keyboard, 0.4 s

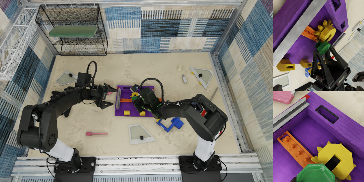R -18 847 442, -52 64 57, 74 1 67, 38. L -141 783 426, 77 60 21, 37 -70 62, 79. Camera 898, -2 86 51, 100 2 0

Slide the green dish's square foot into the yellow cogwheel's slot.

R> a2 r3 e1 x38 L> x1
